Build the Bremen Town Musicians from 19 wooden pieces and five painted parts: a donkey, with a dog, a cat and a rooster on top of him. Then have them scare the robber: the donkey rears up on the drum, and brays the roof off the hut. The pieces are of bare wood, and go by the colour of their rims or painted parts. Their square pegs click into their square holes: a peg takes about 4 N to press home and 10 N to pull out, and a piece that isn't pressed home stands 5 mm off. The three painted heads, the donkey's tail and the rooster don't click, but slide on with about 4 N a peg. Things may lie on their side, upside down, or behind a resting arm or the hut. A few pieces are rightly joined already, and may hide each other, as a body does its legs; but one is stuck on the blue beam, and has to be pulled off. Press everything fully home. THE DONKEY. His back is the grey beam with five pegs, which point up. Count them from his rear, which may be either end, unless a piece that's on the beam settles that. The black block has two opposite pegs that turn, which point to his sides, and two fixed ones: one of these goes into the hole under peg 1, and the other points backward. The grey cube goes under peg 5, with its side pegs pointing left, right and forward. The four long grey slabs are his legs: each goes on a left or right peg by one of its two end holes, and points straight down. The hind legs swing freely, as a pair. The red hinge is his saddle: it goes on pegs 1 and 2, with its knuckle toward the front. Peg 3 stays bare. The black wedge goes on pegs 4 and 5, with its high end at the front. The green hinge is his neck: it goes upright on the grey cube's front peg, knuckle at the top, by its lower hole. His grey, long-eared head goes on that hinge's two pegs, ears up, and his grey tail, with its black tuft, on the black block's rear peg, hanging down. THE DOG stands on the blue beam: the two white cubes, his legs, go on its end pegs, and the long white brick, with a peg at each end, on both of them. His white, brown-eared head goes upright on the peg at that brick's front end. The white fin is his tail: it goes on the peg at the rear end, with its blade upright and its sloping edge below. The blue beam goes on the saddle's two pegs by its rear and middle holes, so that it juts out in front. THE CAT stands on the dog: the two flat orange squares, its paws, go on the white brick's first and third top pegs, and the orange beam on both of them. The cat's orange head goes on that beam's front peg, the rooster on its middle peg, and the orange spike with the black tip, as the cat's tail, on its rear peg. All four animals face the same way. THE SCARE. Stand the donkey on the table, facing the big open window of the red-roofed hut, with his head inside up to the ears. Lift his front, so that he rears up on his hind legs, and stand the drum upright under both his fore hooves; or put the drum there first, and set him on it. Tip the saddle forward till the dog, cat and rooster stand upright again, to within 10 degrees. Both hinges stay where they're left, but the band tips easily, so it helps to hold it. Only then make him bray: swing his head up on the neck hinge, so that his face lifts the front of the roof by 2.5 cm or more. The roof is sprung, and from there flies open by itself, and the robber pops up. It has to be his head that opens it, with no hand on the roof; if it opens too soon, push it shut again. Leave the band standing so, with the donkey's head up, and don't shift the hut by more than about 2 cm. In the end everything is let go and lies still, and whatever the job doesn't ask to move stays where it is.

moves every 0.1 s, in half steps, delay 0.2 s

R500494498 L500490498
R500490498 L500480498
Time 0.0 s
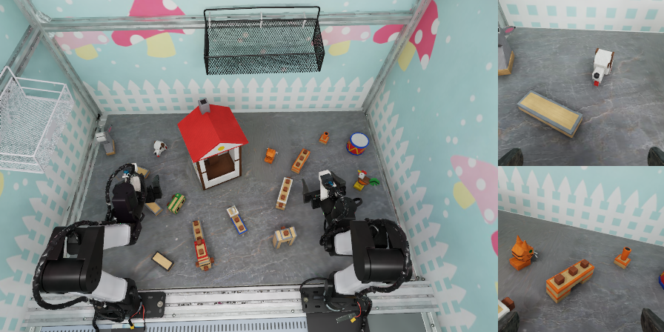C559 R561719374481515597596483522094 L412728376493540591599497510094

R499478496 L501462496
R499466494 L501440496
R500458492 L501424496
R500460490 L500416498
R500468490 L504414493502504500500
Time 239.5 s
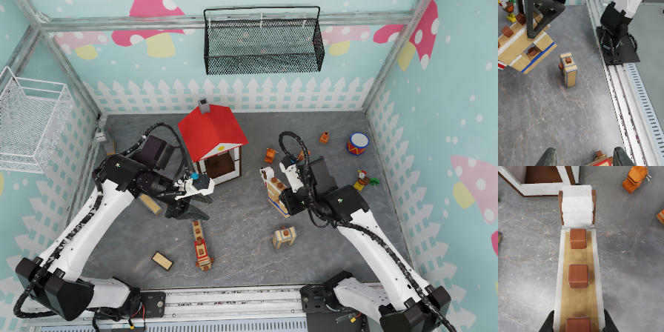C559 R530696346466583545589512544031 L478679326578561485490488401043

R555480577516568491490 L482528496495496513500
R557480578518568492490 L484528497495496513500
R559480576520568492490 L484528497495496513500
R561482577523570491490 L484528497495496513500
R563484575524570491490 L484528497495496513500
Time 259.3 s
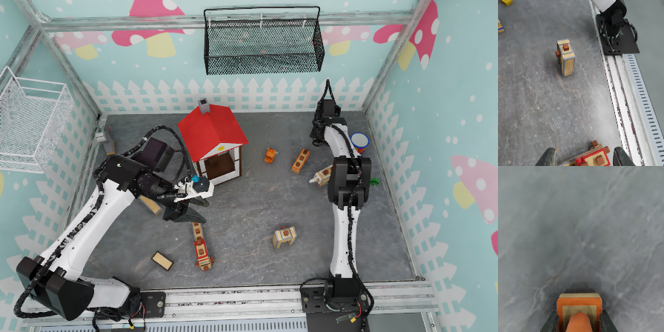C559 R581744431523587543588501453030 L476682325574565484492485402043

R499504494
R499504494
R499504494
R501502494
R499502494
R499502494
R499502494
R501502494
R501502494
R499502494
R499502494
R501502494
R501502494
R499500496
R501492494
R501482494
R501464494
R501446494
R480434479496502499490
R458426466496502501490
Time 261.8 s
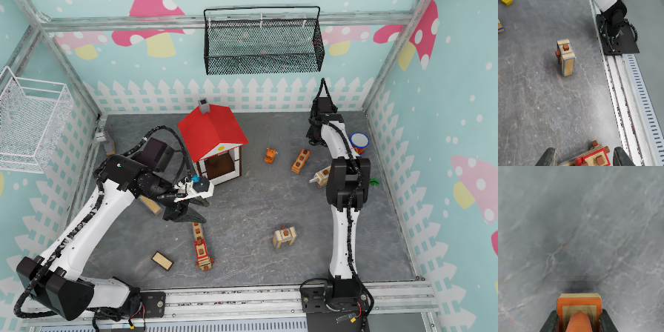C559 R573738423522590537588498452030 L476682325574565484492485402043

R445434424503508497490
R447436423503508497490
R466442448505508497490
R464444447507508497490
R465448443507508495490
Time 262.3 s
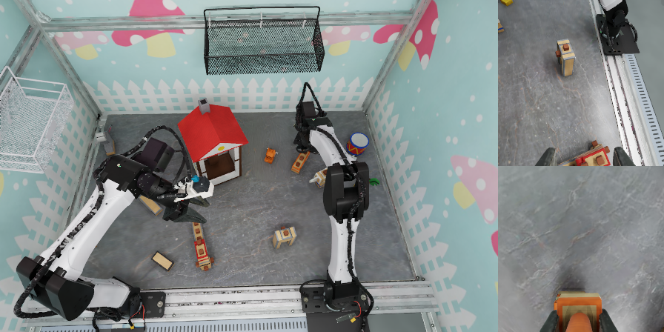C559 R562731411523590536588497452030 L476682325574565484492485402043

R461452434507506495490
R461448446509504498490
R468458458511504498490
R481472467511506498490
R486484470509506498490
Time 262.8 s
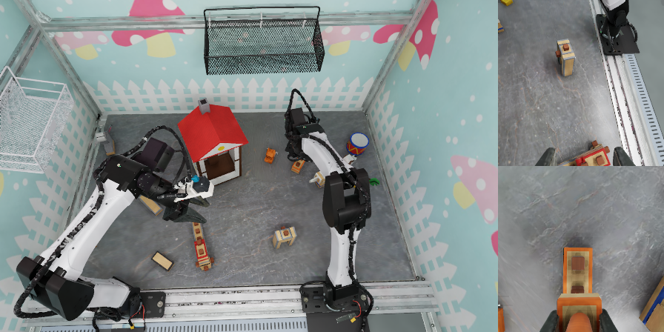C559 R553727401524590537587497451030 L476682325574565484492485402043

R487484477509504498490
R485476482511504498490
R488470487513504499490
R492472492513502499490
R495476495511502498490
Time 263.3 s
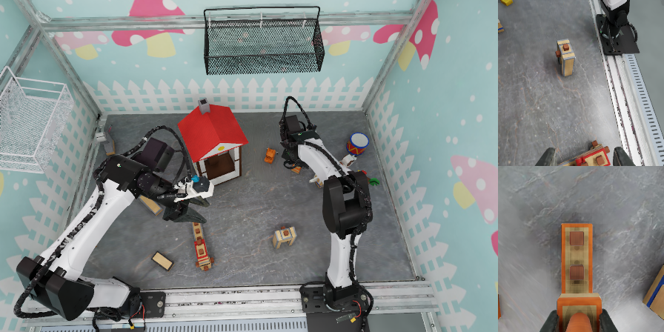C559 R551730397525590536586497450030 L476682325574565484492485402043

R498482498509502498490
R497480497509502498490
R497478495509502498490
R499476496507502497490
R497474495507502497490
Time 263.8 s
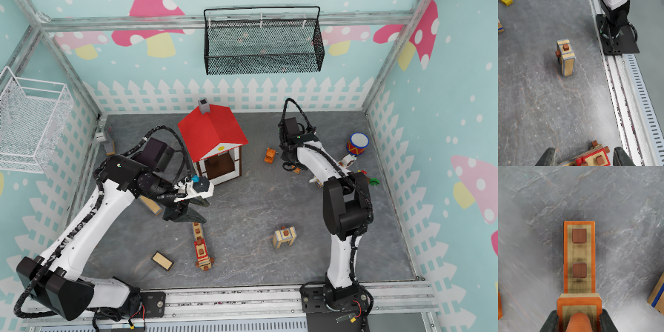C559 R551731396524589538586498449030 L476682325574565484492485402043

R497472495507502497490
R497472495507502497490
R497472495507502497490
R497472495507502497490
R499474496
R501476496
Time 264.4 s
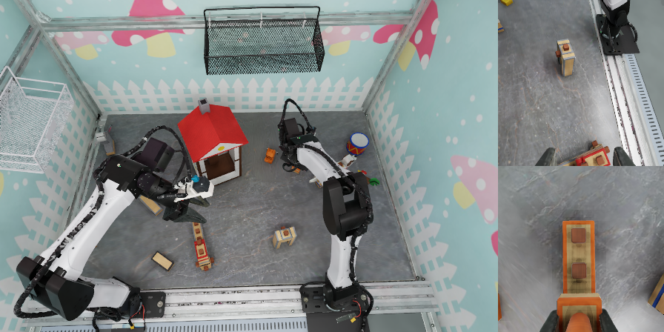C559 R551731396525589538586498449030 L476682325574565484492485402043

R501478496
R501478496
R499478496
R499478496
R499480496
R499486494
R499488494
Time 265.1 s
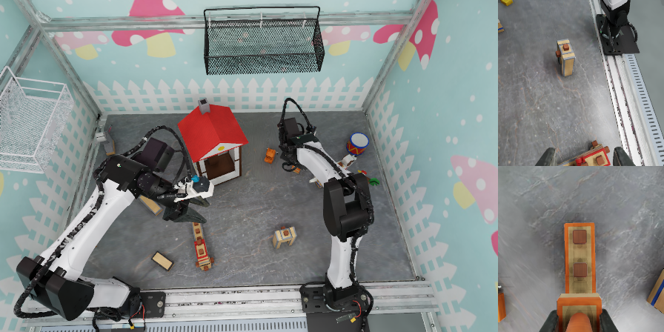C559 R550730397525588540586499448031 L476682325574565484492485402043

R499488494
R499488494
R499488494
R499488494
R499488494
R499488494
R499490496
R501496496
R503502497
R503504497
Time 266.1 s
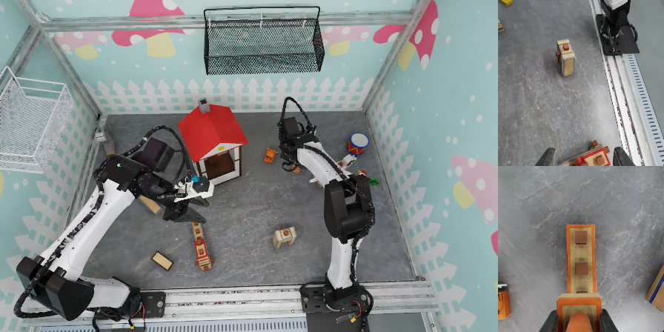C559 R550728396525588541586500448031 L476682325574565484492485402043

R503504497
R505516495494500501490
R507526497493500503490
R507526497493500503490
R504530499491500502490
R502532502493498503490
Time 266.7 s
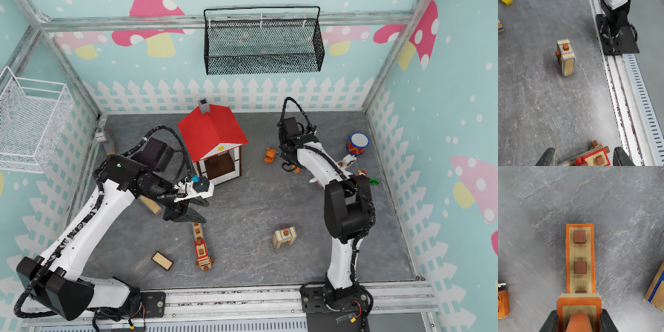C559 R550728396525588541586499448031 L476682325574565484492485402043

R500532502493496503490
R500538502493496503490
R500542502493498503490
R499540504493498503490
R499534506495498503490
R499534506495498503490
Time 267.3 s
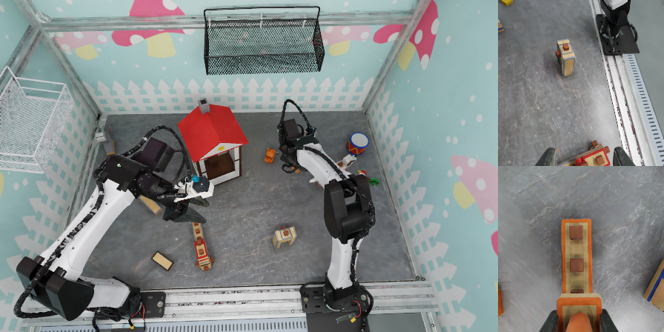C559 R550730395526588540586498448031 L476682325574565484492485402043

R497528505
R495520505498500502490
R495520505
R499520506
R501520506
R501520506
R501520506
R501520506
R501520506
R499520506
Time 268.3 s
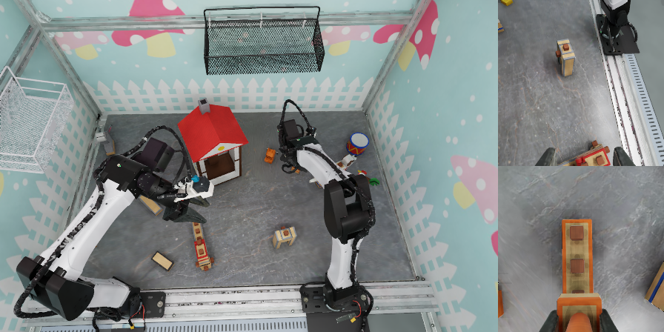C559 R550730395526588540586499448031 L476682325574565484492485402043

R497514503
R497504503
R497498503
R497498503
R496498501
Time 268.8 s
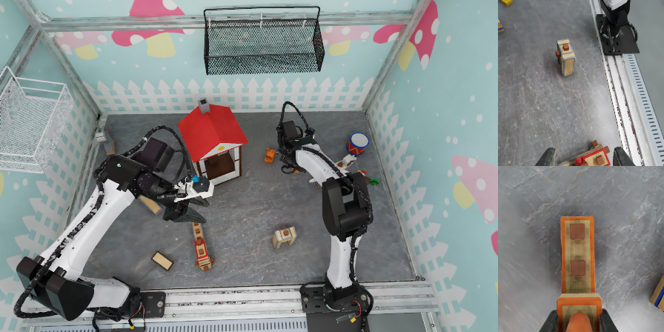C559 R550733396526588539586498448031 L476682325574565484492485402043

R496498501
R496498501
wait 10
R501502504
R503508507501502496490
R503508507
R503508505
R505506503
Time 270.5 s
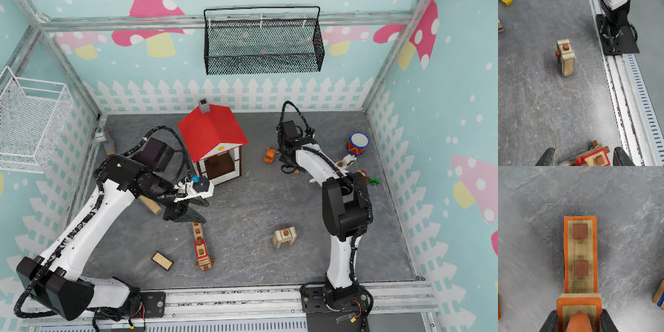C559 R550733396525589539586499448031 L476682325574565484492485402043

R505502503
R505502503
R505498503
R505494503503502497490
R505496503
R508498502
R508498502
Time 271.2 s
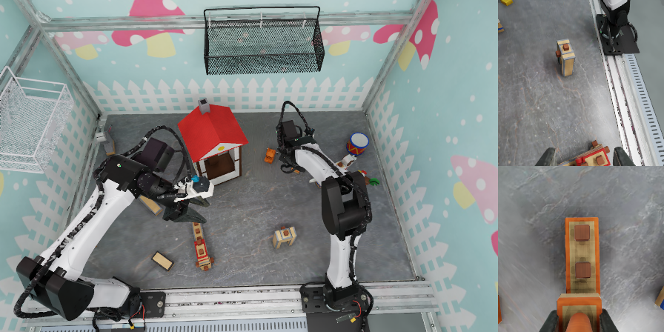C559 R550733397525588539585499448031 L476682325574565484492485402043

R506498501
R506498501
R506498501
R508498502
R508498502
R506498501
R506498501
R506498501
R508498502
R506498501
R506498501
R506498501
R508498502
R508498502
R506498501
R504498501
R504498499
R504498501
R504500501
R504498499
R504498501
R504500501
R507500497501498496490
R511500496499498494490
R510500494497498493490
R510500494497496493490
R508500493497496493490
R508500493497496493490
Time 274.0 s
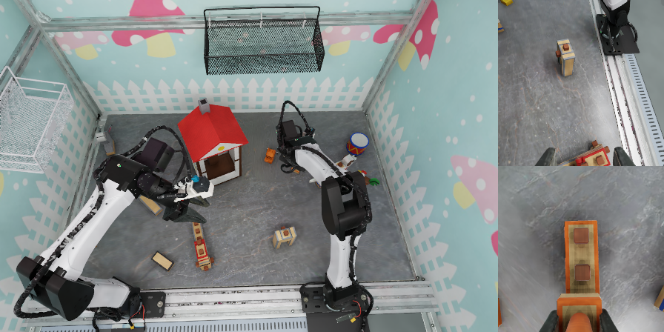C559 R550733397526588540585499448031 L476682325574565484492485402043

R506502493499498496490
R504502493498500498490
R504502493
R504502493
R506502493
R506502493
R506502493
R504502493
R504502493
R504502493
R506502493
R506502493
R503502495
R503498497
hold
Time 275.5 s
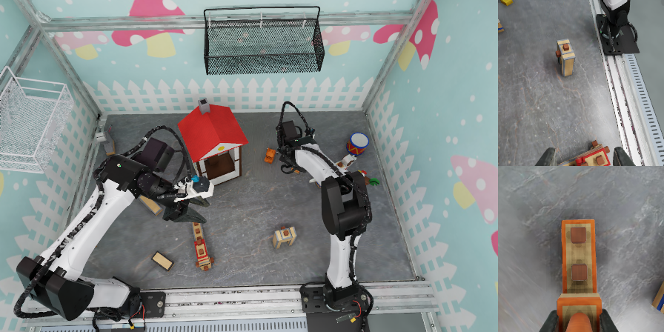C559 R551733396527588539585497448031 L476682325574565484492485402043

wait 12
R498508498502498502490
R497520495503496505490
R497538487497496505490
R494552480489496504490
R493570468479496504490
R493586456471496504490
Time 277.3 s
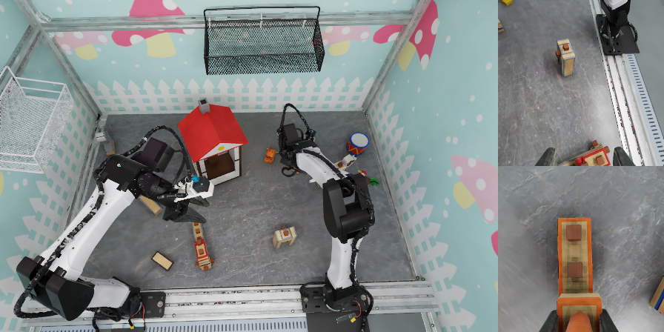C559 R551734395526587542585499448031 L476682325574565484492485402043

R495596448465496502490
R495604438458494503490
R495604438458494503490
R497602438458494503490
R497602440461494502490
R495602439461496502490
R495582458471496502490
R495562476479498502490
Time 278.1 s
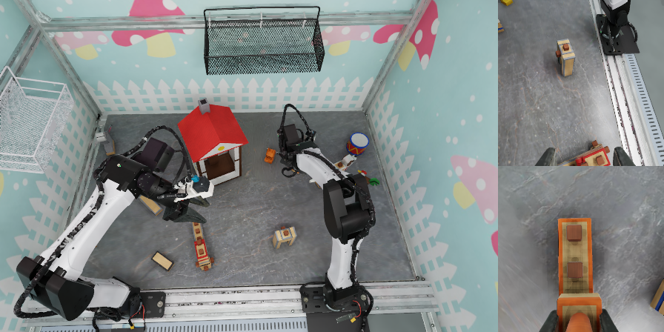C559 R551734395526587543586500448031 L476682325574565484492485402043

R495540493489498502490
R494520509500498502490
R494520509
R494522507
R492522507
R492522507
R492522507
R494522507
R494522507
R494522507
R492522507
R492522507
R493522505
R495522505
R495522505
R495522505
R495522505
R495522505
R495520503
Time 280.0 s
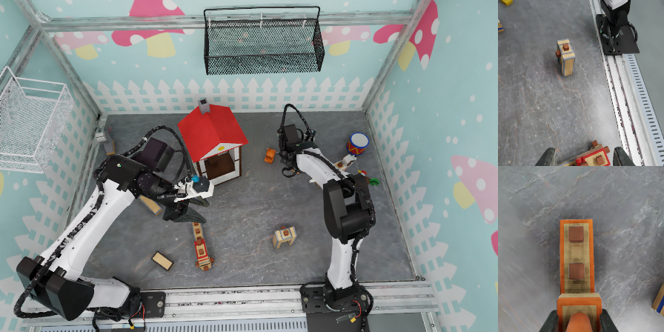C559 R551734396526586544586500449031 L476682325574565484492485402043

R494518499
R494508499
R496508499
R498510498
R499514494496500499490
R500528484490498500490
R500544473484498500490
R500558461475498501490
R499572449469498499490
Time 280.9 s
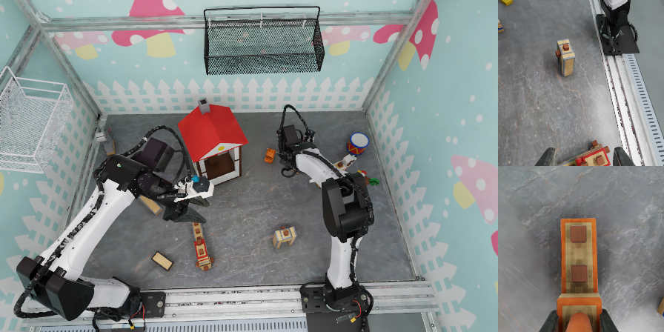C559 R551735396526586543586500449031 L476682325574565484492485402043

R501576439465496501490
R503584431461496500490
R505586429463498502490
R506586428466498505490
R505584429467496501490
R503586431466496497490
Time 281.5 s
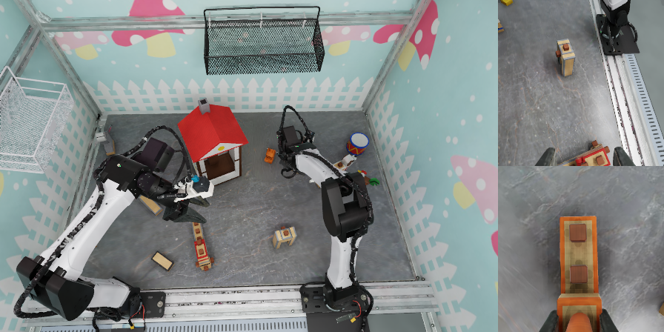C559 R551736396526586543586500449031 L476682325574565484492485402043

R502584437462496494490
R504584435459498491490
R505584438455498492490
R503582437452498496490
R505582438455498500490
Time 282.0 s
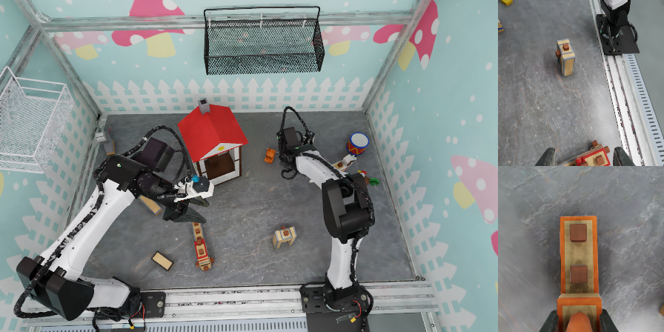C559 R551736396526586544586500449031 L476682325574565484492485402043

R506582436456500505490
R507582432462500506490
R505582431463498508490
R502562451476500505490
R501542469486500499490
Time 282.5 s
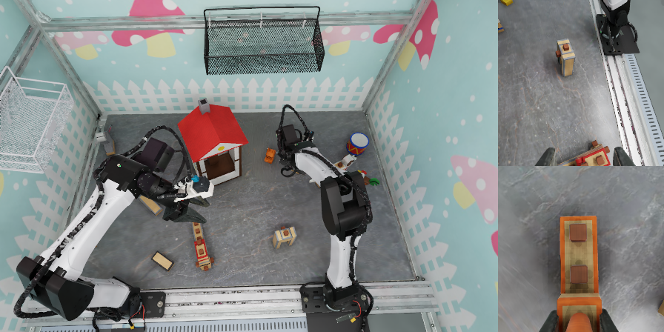C559 R551736396526587542586499449031 L476682325574565484492485402043

R501520486495500497490
R500500502502502498490
R503500503
R504502501
R504502501
R504502501
R504502501
R504502501
R504502501
hold
R494476509510500500490
R484452519518498504490
R484452517516500503490
R486454515514500503490
R487456513514500503533
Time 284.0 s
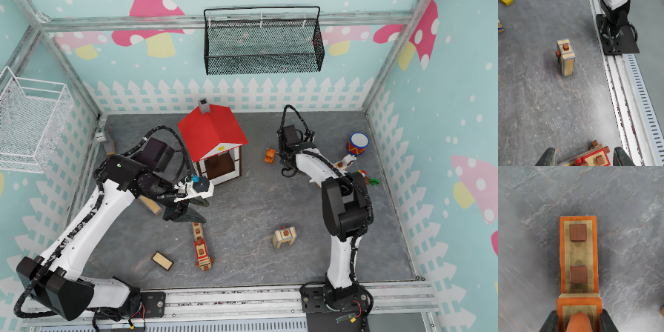C559 R550736397525587543586500449031 L476682325574565484492485402043

R489456514514500503533
R491456514514500503528
R491456512514500503500
R492456510512500503500
R492458510512500503500
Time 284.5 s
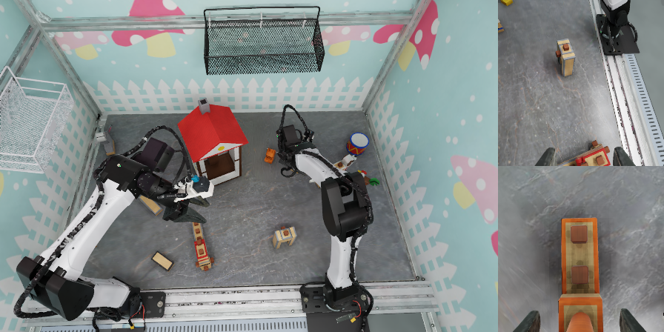C559 R550736397525586544586501450062 L476682325574565484492485402043

R492458510512500503500
R489450506512500503500
R487442501512500503500
R482426490512500503500
R480412481512500503500
R477400473510502502500
R480398469510504502500
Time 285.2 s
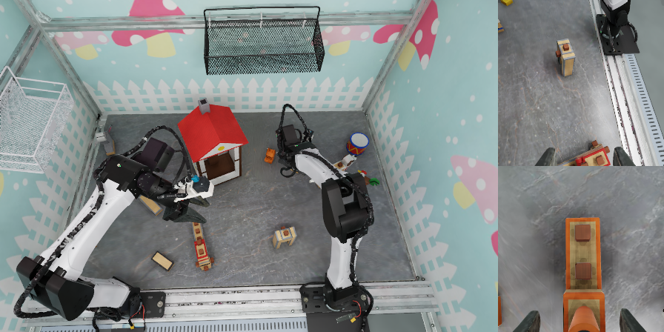C559 R549734396524586545587502451062 L476682325574565484492485402043

R490424473504504501500
R500450480502506498500
R507472485498506498500
R507480487498506498500
R506484491498506498500
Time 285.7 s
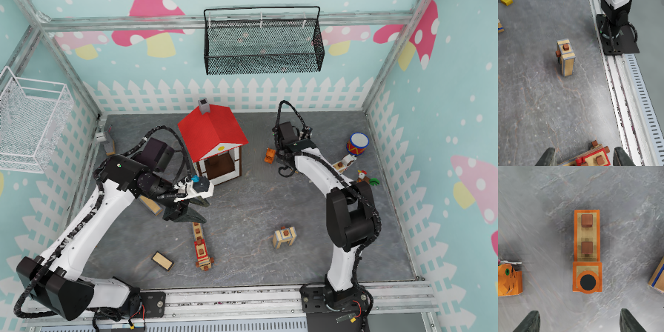C559 R546725392523586545588502452062 L476682325574565484492485402043

R508486493498506498500
R505486495
R504486499
R504484501
R504484501
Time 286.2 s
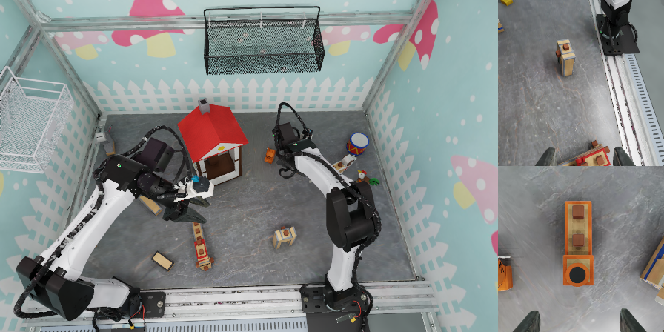C559 R547726390524588542587499451062 L476682325574565484492485402043

R504484501
R504484501
R504484501
R504484501
R503484503
R501484504
R500488502
R500492500
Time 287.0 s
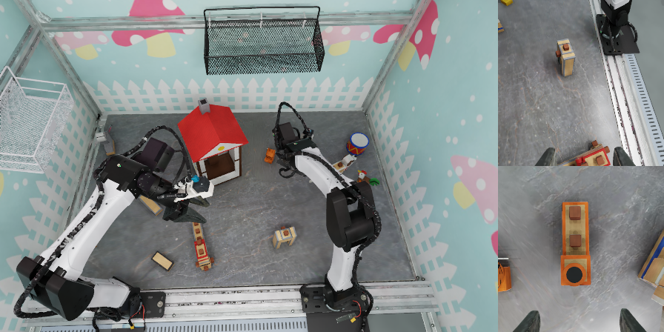C559 R547725390525587541586499450062 L476682325574565484492485402043

R500496500
R498496500
R498496500
R498496500
R498496500
R498496500
R498496500
R498496500
R498496500
R498496500
R498496500
R498496500
R498496500
R500496500
hold
R500496500
R484488507499496504500
R468482514499494506500
R443482528494492509500
R425498535487490513500
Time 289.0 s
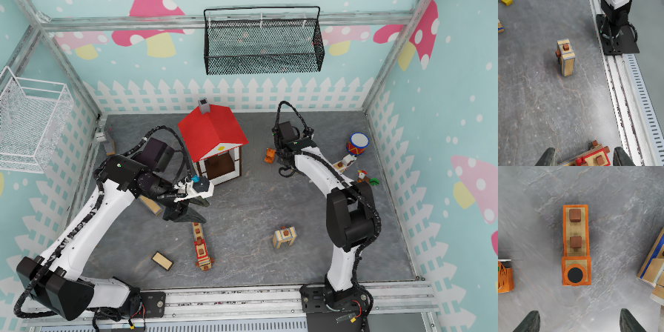C559 R546723390526587542586499449062 L476682325574565484492485402043

R417536533473492512500
R424566520463492512500
R448570505463496508500
R457566493463496508500
R460556487464496506500
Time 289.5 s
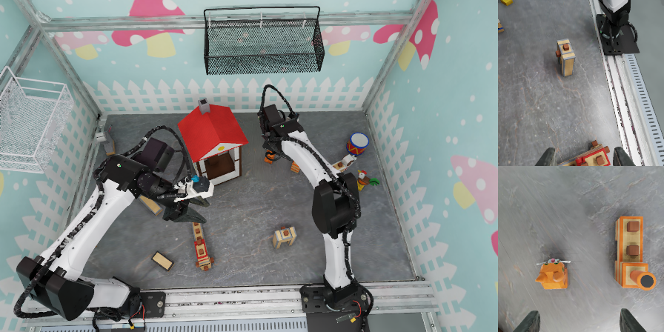C559 R532719401517589542589504454062 L476682325574565484492485402043

R457550493468494507500
R462556488470492506500
R474562478471492504500
R480560479475494503500
R483554484479494502500
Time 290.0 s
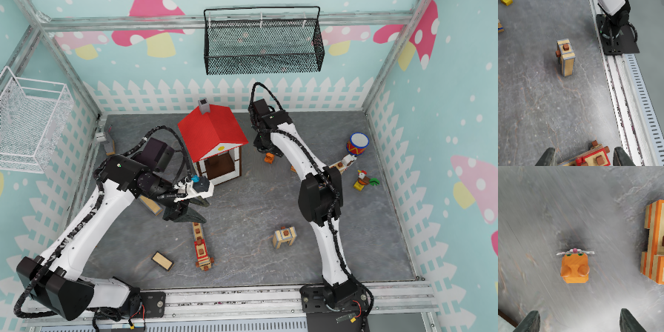C559 R525723403513594532590502456062 L476682325574565484492485402043

R484548488484494500500
R488548489485494501500
R493550492485496501500
R495554495487496501500
R497554495487496501500
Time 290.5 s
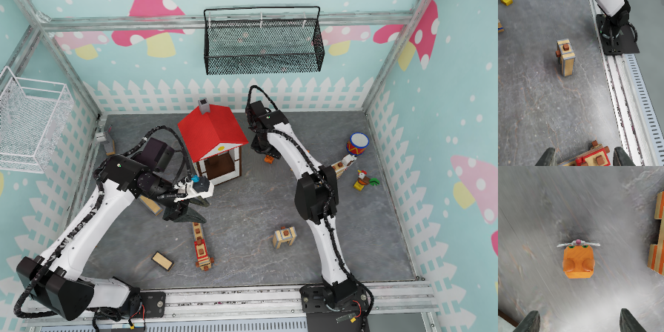C559 R523726402512595527590501457062 L476682325574565484492485402043

R497550495487496501500
R497548493487496501500
R497550493487496501500
R497548493487496501500
R500548492487496501500
R500548492486496499500
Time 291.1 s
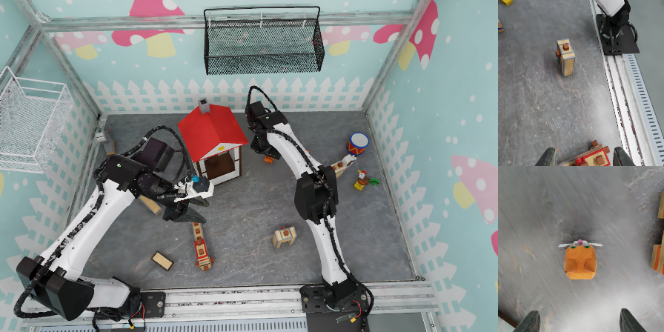C559 R522727402512595527591501458062 L476682325574565484492485402043

R500548492488496499500
R500546492488496499500
R499544494488496499500
R499544494488496499500
R499544494488496499500
R499544494488496499500
R499544494488496499500
R499544494488496499500
R499538494489498502500
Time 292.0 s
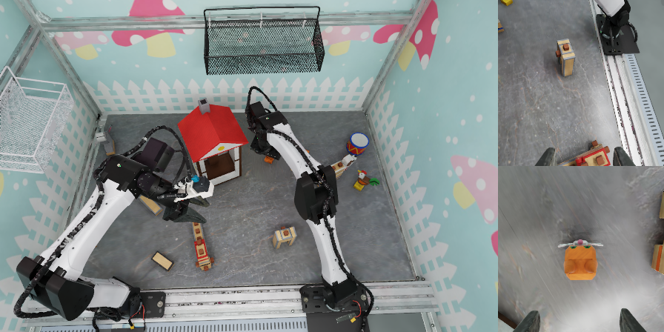C559 R522728402512596527591501458062 L476682325574565484492485402043

R501522496493498503500
R501506496
hold
hold
hold
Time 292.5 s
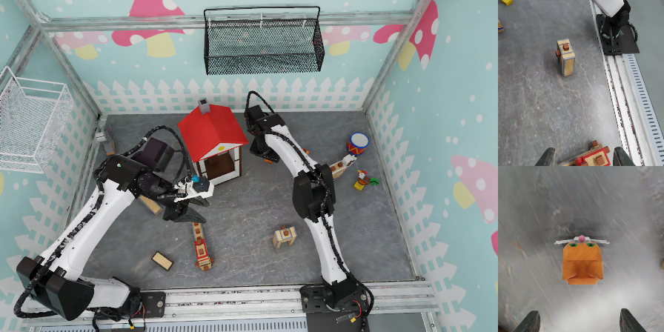C559 R522733401511597522591499459062 L476682325574565484492485402043

R504496501
R502496500
R502494500
R500494500
R500494500
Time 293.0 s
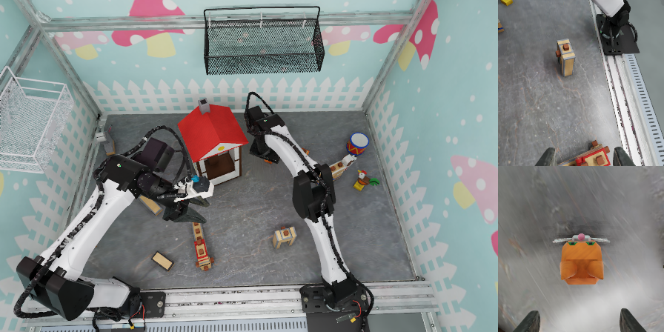C559 R522734401511597522591499460062 L476682325574565484492485402043

R500492500
R502494500
R512506509502504498500
R521518517503508497500
R522530521503508497500
R524540522501506496500
R522546519501506496500
R517546514
R514532511
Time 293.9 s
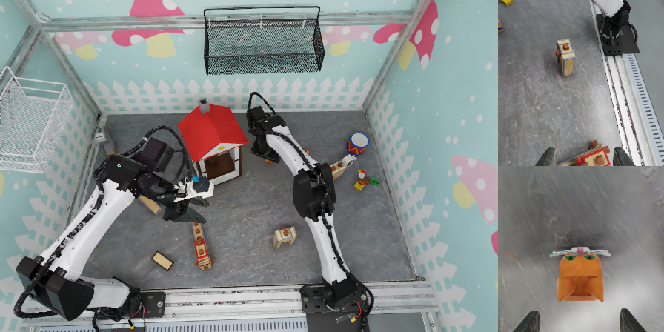C559 R523737403511597522591499458062 L476682325574565484492485402043

R508526512
R508524510500502498500
R507526508
R509528506
R511526506
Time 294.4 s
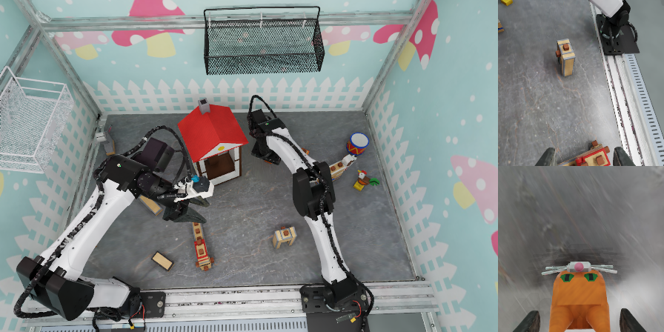C559 R523741404511597523590500457062 L476682325574565484492485402043

R505520503498500500500
R502514500
R502512500
R502512498
R502510498
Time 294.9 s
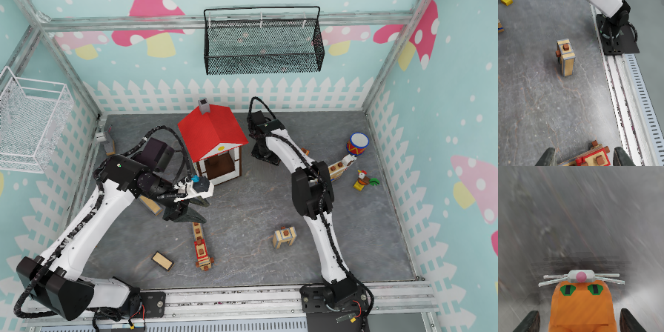C559 R523744405511597522591499458062 L476682325574565484492485402043

R502510498
R502510498
R502510498
R502510498
R502510498
R502510498
R502510498
R502510498
R502510498
R502510498
R502510498
R502508498
R502506498
R502506498
R502506498
R502504500
hold
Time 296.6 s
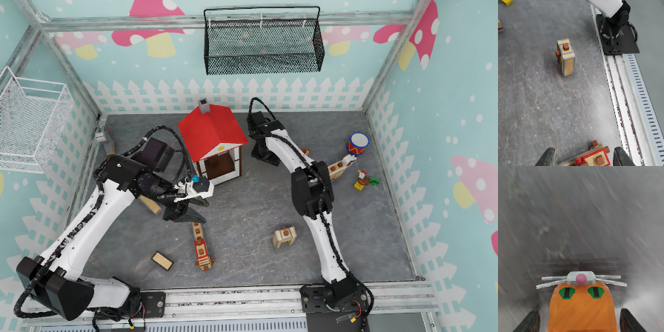C559 R523744405511597522591499458062 L476682325574565484492485402043

hold
hold
hold
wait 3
R502496500502500500460
R502496500502500500460
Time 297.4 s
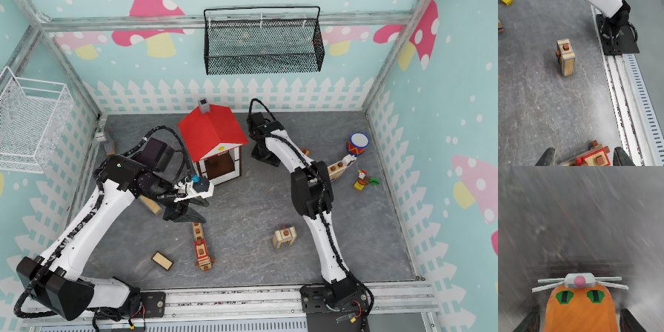C559 R523745405512597521591499458062 L476682325574565484492485402043

R502496502502500500460
R502496500502500500470
R502496500500500500471
R502496500500500500471
hold
